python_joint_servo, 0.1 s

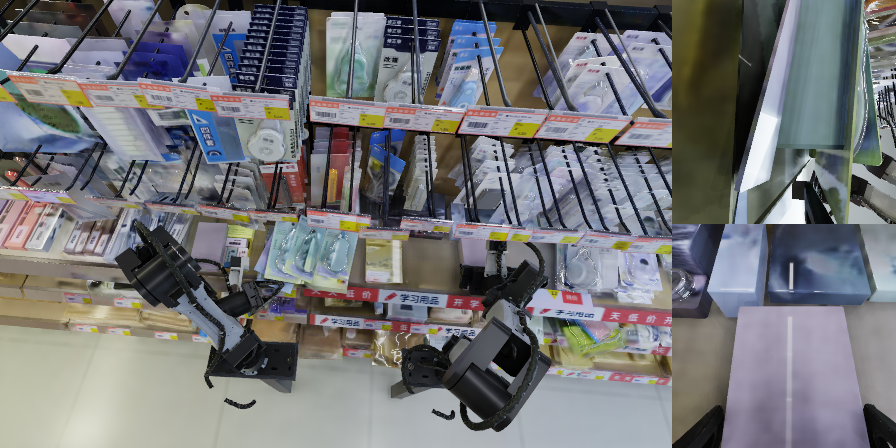R joints -39 65 14 2 -27 -29, 248 -332 34, 75 -1 -67, 0 -100 2, 93. L joints 49 111 23 -52 69 62, 171 187 31, 53 -82 -23, -2 -28 96, 22. Camera -126 40 924, 48 1 -88, 5 -100 1
right.servo_j([-0.676, 1.126, 0.248, 0.031, -0.474, -0.504])
right.gripper.move(0.093)
left.servo_j([0.857, 1.932, 0.394, -0.904, 1.208, 1.076])
left.gripper.move(0.022)

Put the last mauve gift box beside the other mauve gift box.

right.servo_j([-0.673, 1.138, 0.266, -0.015, -0.468, -0.495])
left.servo_j([0.855, 1.940, 0.382, -0.975, 1.167, 1.038])
left.gripper.move(0.023)
